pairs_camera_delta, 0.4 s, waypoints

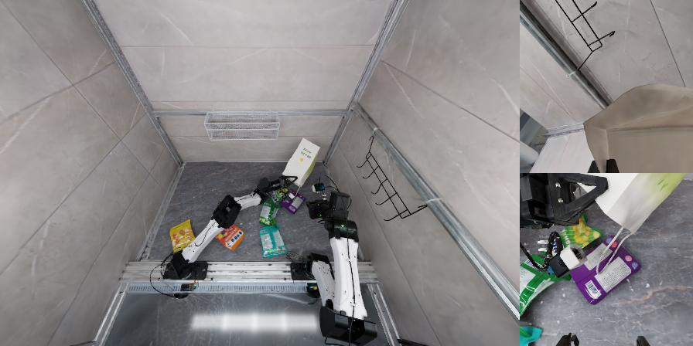R 249 143 737, -15 -16 98, 98 -14 13, 37. L 204 31 891, 93 -33 -16, 20 12 97, 3. Camera 906, 0 -64 -77

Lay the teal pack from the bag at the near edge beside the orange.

R: position x=+4 y=-7 z=-1 rotation rx=+1.5 ry=+1.4 rz=+0.1 grip=+1 | L: position x=+4 y=+6 z=+11 rotation rx=-3.0 ry=-1.7 rz=+2.1 grip=-3
